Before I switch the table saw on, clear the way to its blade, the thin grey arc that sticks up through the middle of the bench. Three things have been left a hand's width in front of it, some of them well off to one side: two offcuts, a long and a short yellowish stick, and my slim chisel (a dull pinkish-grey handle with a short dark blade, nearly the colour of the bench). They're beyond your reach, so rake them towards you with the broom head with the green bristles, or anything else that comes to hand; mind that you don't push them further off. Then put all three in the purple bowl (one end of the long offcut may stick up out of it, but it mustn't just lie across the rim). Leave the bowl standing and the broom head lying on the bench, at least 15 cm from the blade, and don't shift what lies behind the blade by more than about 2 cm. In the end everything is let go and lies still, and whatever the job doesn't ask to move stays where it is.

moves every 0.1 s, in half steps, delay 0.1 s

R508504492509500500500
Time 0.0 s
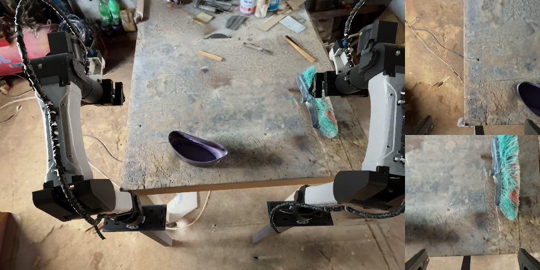C560 R589636363498589546600502502093 L429637359500589545600499502093

R515510485518500501500
R536554487528500503500
R551582497538500507500
R565612515545496509500
R572618534552492508500
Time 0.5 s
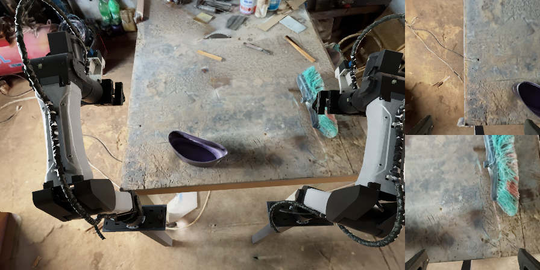C560 R597650357497586550600506495093 L429637359500589545600499502093

R575628548554488509500
R579632551554488509500
R574612551555486507500
R569590549555486502500
R552544545552486495500
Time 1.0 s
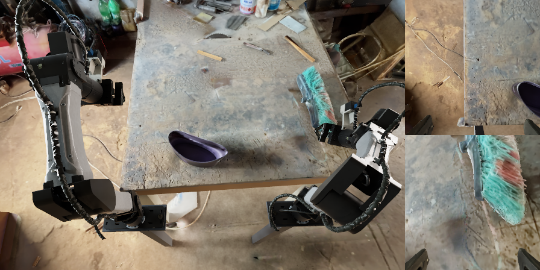C560 R613689357488575565597523491093 L429637359500589545600499502093

R540512542545486489500
R525484537536486487500
R512478528526488489500
R501482517517490495500
R495488509512492497500
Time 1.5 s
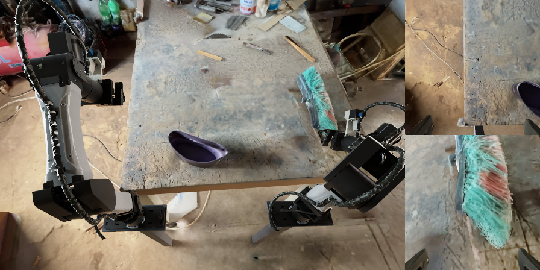C560 R618692361489564576598520497093 L429637359500589545600499502093

R493492505509494500500
R493494503505494502500
R493496503505496502500
R494496502
hold
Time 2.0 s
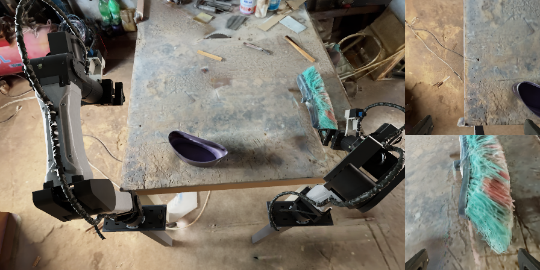C560 R618691362488561578598519501093 L429637359500589545600499502093

hold
hold
hold
R502524510504502500500
R504548520511504500500
R503562532515506500500
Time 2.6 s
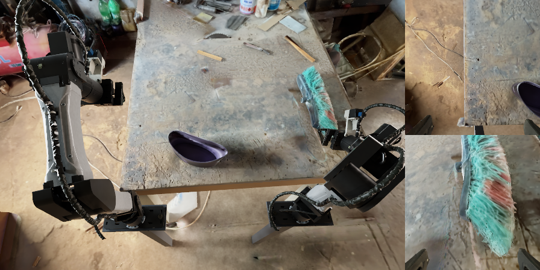C560 R618693363487560579598519502093 L429637359500589545600499502093

R508554544519506498500
R516526561523506492500
R523508568524506490500
R521494554518506490500
R520494546510506493500
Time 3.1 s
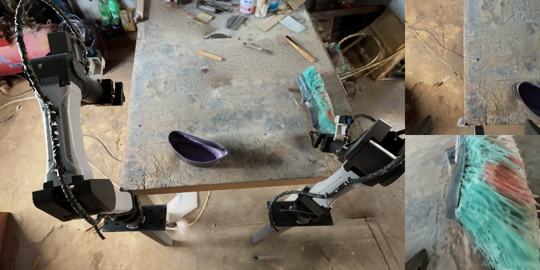C560 R617705369486553583598521502093 L429637359500589545600499502093

R518496540506508498500
R518498540503506497500
R519498533501508497500
R518500527499508498500
R517500525497508499500
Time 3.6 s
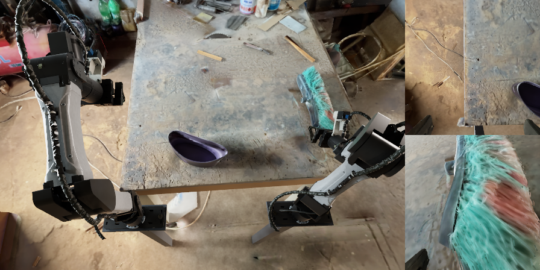C560 R617705375487550586598520503093 L429637359500589545600499502093

R517500530497506499500
R517502530497506499500
R515504529497506499500
R514504522497506499500
R512504517497508499500
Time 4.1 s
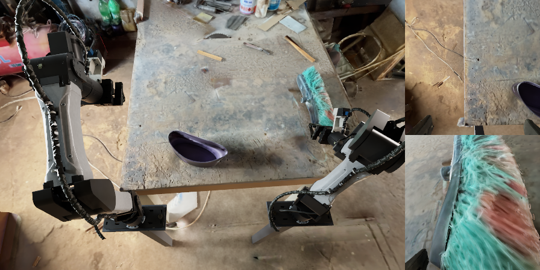C560 R618705378487550586598519503093 L429637359500589545600499502093

R512504512498508501500
R511502510498508501500
R510502509498506501500
R510504509496506500500
R509504507
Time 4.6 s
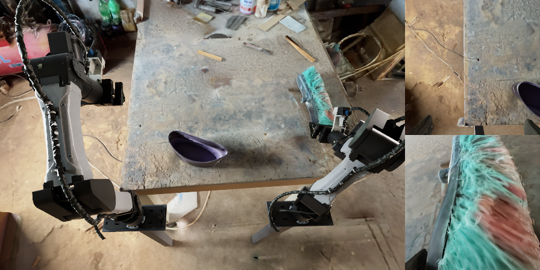C560 R619705379488550586598519502093 L429637359500589545600499502093

R506504504
hold
hold
hold
hold
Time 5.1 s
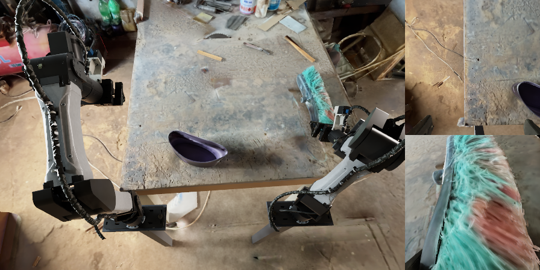C560 R620705380491551586598519500093 L429637359500589545600499502093

hold
R497502499501500502460
R497502499501500502460
R497500499500500500460
R497500499500498500460
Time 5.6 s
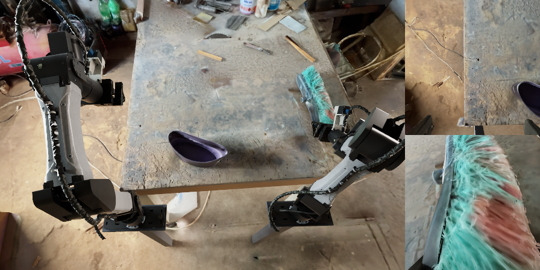C560 R620705380490551585598519500078 L429637359500589545600499502093

R497500499500498500460
R501470502507498497490
R502438506515498494490
R502400504520498496490
R502364504529498496490
R509334516539496494490
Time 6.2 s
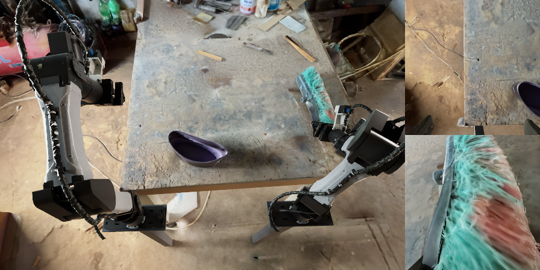C560 R619702379490552585598521498078 L429637359500589545600499502093

R513318529543494492490
R539366570534488498490
R566410611524486500490
R585442640521484498490
R587460641515486495490
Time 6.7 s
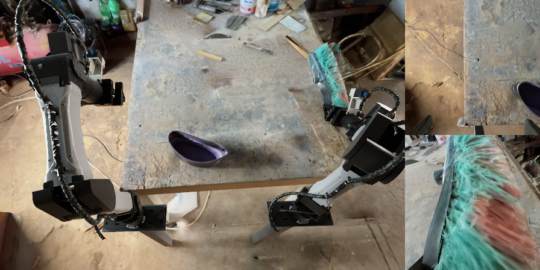C560 R627686390489543590597524501078 L429637359500589545600499502093

R580454640517484493490
R580440644519482489490
R583432647521480489490
R582434643519480489490
R567466624513480490490
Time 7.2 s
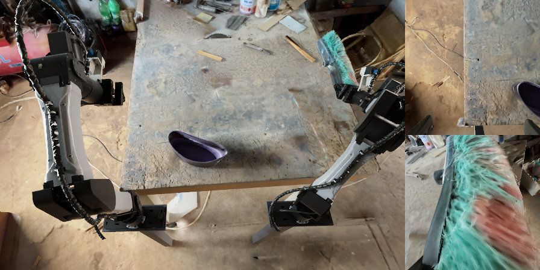C560 R646689417484544588596527503078 L429637359500589545600499502093

R553498606507482491490
R524530566500482491490
R505548537496484491490
R496530515498488490490
R503500516505490487490
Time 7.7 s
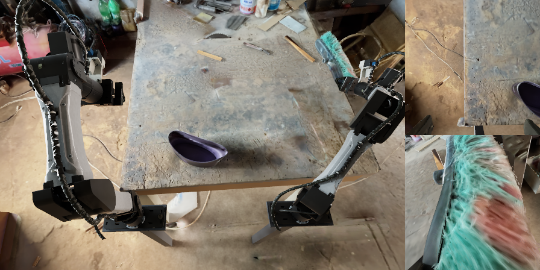C560 R654702432479551584595530506078 L429637359500589545600499502093

R510462522514492483490
R509460520515492485490
R507460517516492487490
R507460517514494487490
R505460517514494487490
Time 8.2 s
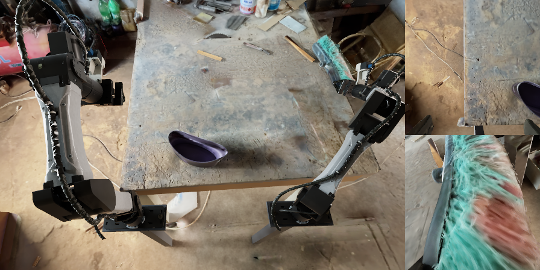C560 R654705432479552582596528507078 L429637359500589545600499502093

R505460517515494489490
R505462517515494489490
R505466515514494492490
R505470511512496493490
R502474510511496495490
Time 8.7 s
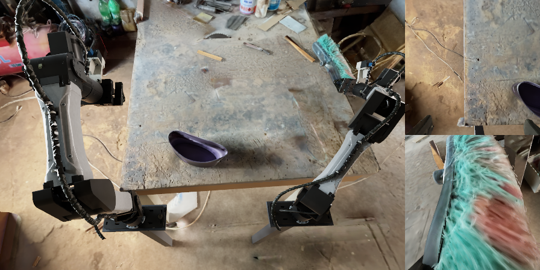C560 R655702433479551583597524509078 L429637359500589545600499502093

R501480506507496497490
R500484504506496499490
R499488503
R501494502
hold
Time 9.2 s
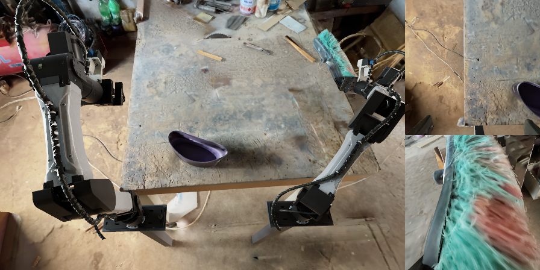C560 R655700435478548585597523512078 L429637359500589545600499502093

hold
hold
R501502497
R501502497
R501502497
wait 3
R500516500491502500506
R501530502486502497500
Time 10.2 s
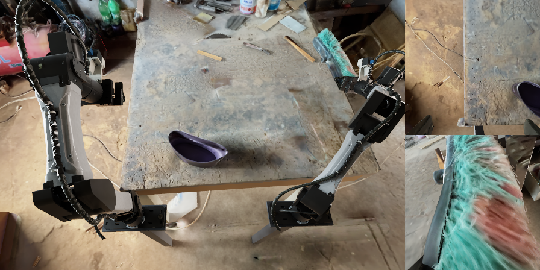C560 R655700435478548585597523512078 L429637359500589545600499502093

R503536501482502499500
R500544500480502498500
R496544495482502499500
R493536494485502500500
R493526494489502500500
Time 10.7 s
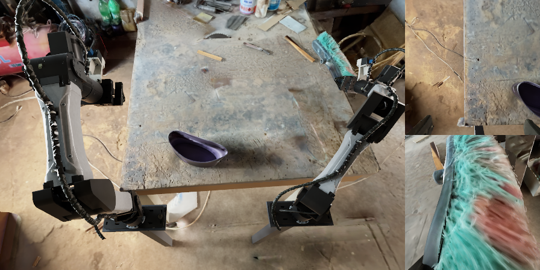C560 R656702436478552583597523511078 L429637359500589545600499502093

R496520495493502499500
R498516496495500498500
R497516497495500498500
R497516497495500498500
R497514497
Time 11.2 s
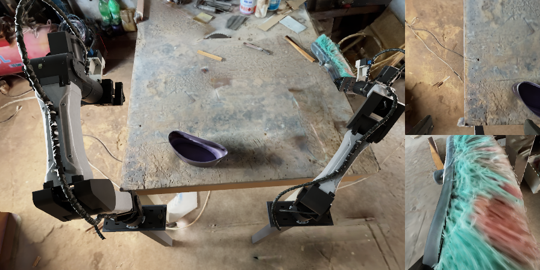C560 R656703435479554582597523511078 L429637359500589545600499502093

R497512497
R497512497
R497512497
R497512497
R497510497
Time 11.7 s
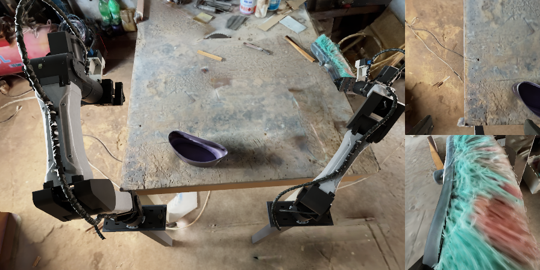C560 R656703435479554581597521511078 L429637359500589545600499502093

R497510497
R497510497
R498510496
R498508496
R498508496
R498508496
R498508496
R498508496
R498508496
R498508496
R498506496
R498506496
R499506498
hold
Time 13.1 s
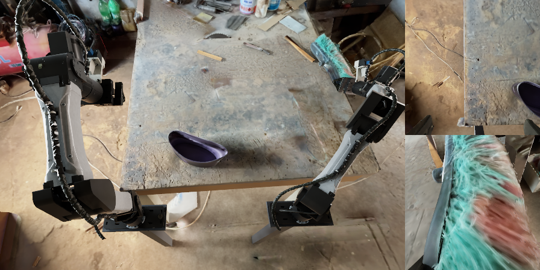C560 R655705435479555581597522510078 L429637359500589545600499502093

hold
R501494502
R501492502
R501492502
R497490503
R491486504502496499500
R477480508504490498500
R463474510504486498500
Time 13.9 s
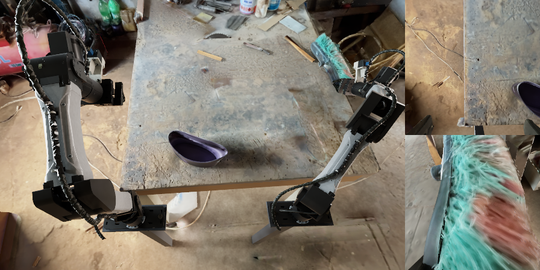C560 R655706435479556580597523510077 L429637359500589545600499502093

R438478514504476498500
R417480519504470498500
R396486521504464500500
R385494522504460500500
R381494521504460500500
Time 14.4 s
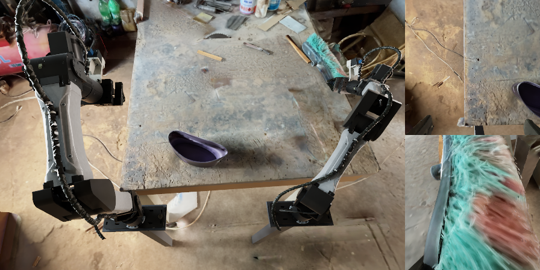C560 R649706436473557578596521517077 L429637359500589545600499502093

R353494527502454506500
R337496527501452506500
R350498521501458506500
R374498516502464506500
R393498514503470503500
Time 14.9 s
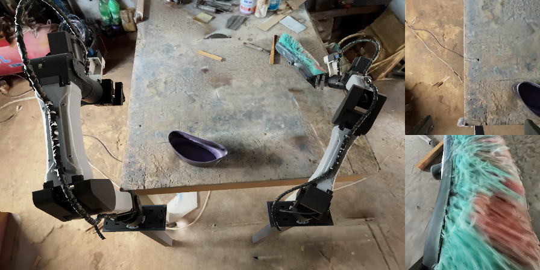C560 R624705442456557570590522538077 L429637359500589545600499502093

R393498514503474503500
R383498516503474503500
R371500519503474503500
R368500518503474503500
R369498515503476503500
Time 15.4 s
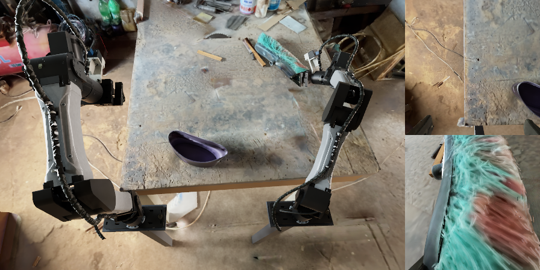C560 R604705446447557563584522550077 L429637359500589545600499502093

R375498513503478503500
R380498511503480503500
R383500507503480503500
R386500504503480503500
R387500501503480503500
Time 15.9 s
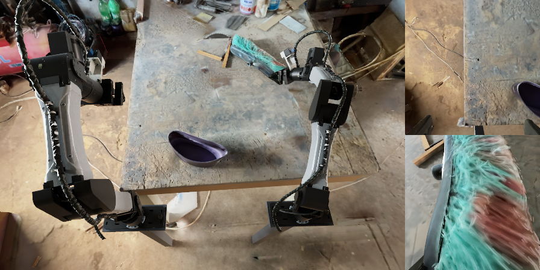C560 R580705449438557555576523561077 L429637359500589545600499502093

R390500493505478502500
R392500488503476503500
R397500479503472503500
R402500471503470503500
R411500460503466503500
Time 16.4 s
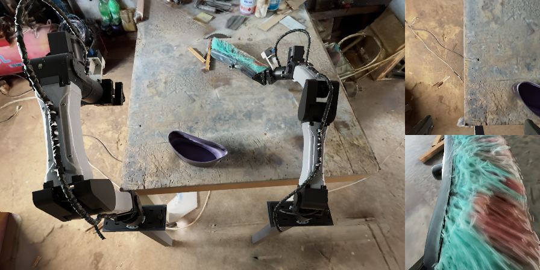C560 R560705448432557547568523570077 L429637359500589545600499502093

R416500452503462503500
R424496439502458504500
R428494429500454504500
R437488420501452506500
R444482415502452506500
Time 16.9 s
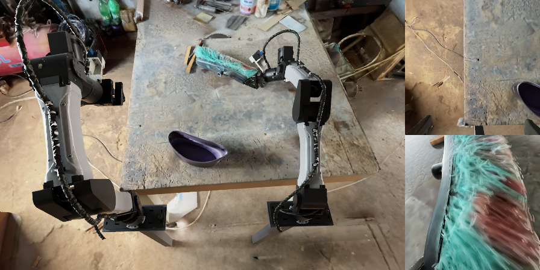C560 R548706441425557534554521582077 L429637359500589545600499502093

R454472413505454507500
R464462411505454507500
R470456406504456505500
R477452401504456505500
R481454406503460503500
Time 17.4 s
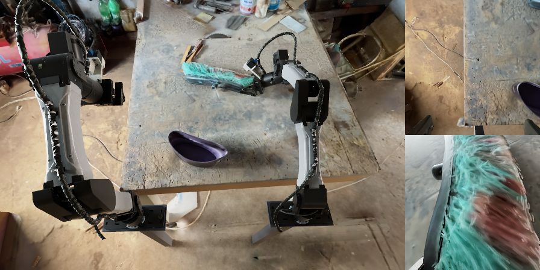C560 R542706427419556514529520594077 L429637359500589545600499502093

R483454411504462505500
R489454429504470505500
R491454443505478507500
R503452466505488507500
R515452480505496507500
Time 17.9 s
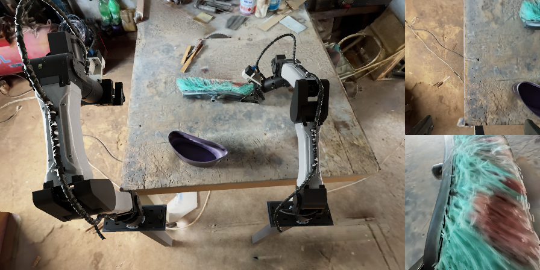C560 R541706418418557502515520597077 L429637359500589545600499502093

R542452497505506507500
R570452511505516507500
R599458522504524505500
R618462530504530505500
R621468533503532503500
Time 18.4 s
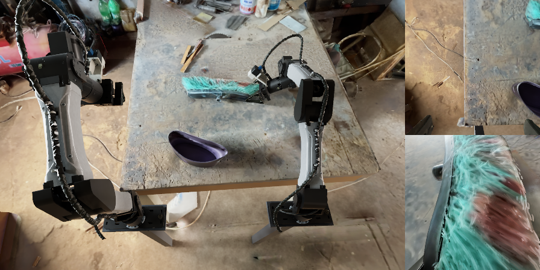C560 R549705418417556505520521596077 L429637359500589545600499502093

R614472531503532503500
R607478525502530504500
R604484524502530504500
R598488521502528504500
R595492518499526503500
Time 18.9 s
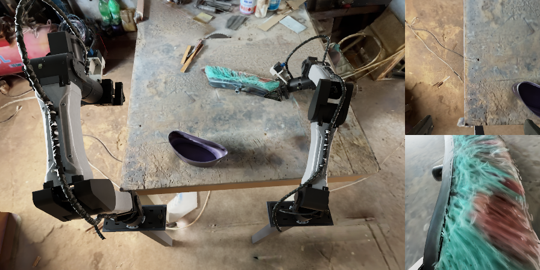C560 R572705424420555522540522589077 L429637359500589545600499502093

R574494514499520503500
R553494512501516502500
R529494507501510502500
R515496504501506502500
R512496502
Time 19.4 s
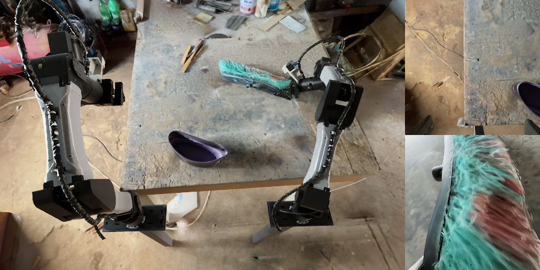C560 R581705426422556529547522585077 L429637359500589545600499502093

R512496502
R512496502
R512496502
R511496500
R508496499
R506496498
R504494498
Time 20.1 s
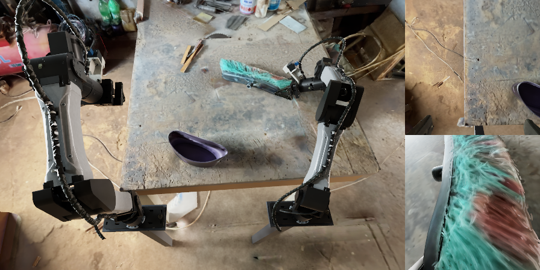C560 R582705426422555530548522585077 L429637359500589545600499502093

R503494497
R501494497
R501494497
R501494497
R499494498
R500494500
R502496499
R500496500
R500496500
R492476497504496498500
R485458496508494499500
R462452484510486498500
R439450474510478498500
R417458469511472500500
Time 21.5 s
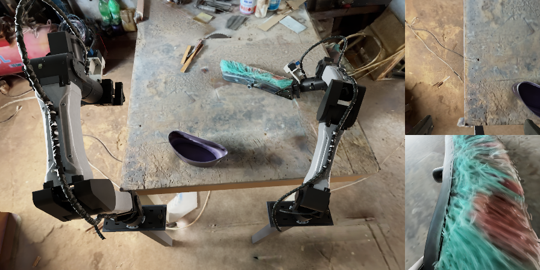C560 R582703425423556530548522585077 L429637359500589545600499502093

R396468462510466502500
R385478456508464503500
R385482456508464503500
R389482455508464503500
R391480456509466505500
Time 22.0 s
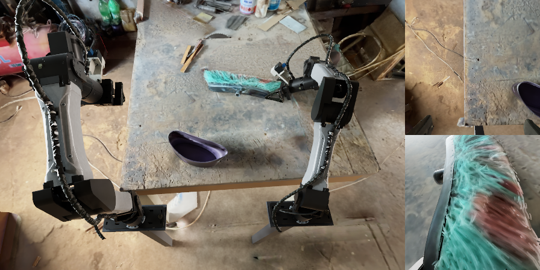C560 R566701417419557517534521592077 L429637359500589545600499502093

R389480455509466505500
R386480454507466506500
R382480455507466506500
R382480453507466506500
R382482449505468507500
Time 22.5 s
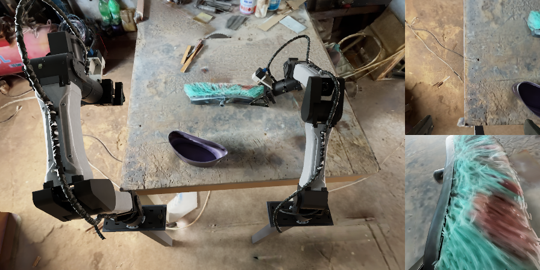C560 R548701409418557502516520597077 L429637359500589545600499502093

R382482449505468507500
R389488455505472507500
R396494460506474508500
R419498470503480507500
R438498479501486508500
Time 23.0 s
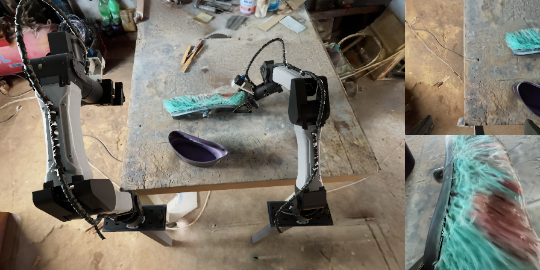C560 R527702400419557487498520598077 L429637359500589545600499502093

R461508486499492507500
R476522489494494507500
R480520489494496507500
R481518491494496507500
R481520491494496507500
R481518491494496507500
R481518491494496507500
R479518492494496507500
R481518491494496507500
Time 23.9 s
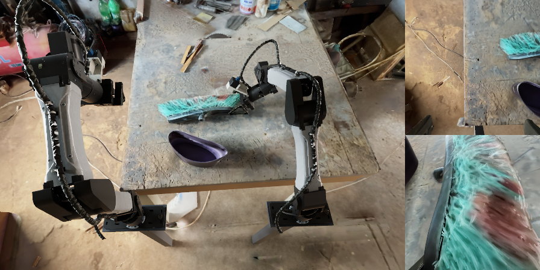C560 R525703399419557486496520598077 L429637359500589545600499502093

R483514492495496504500
R489504494
R495498498
hold
hold
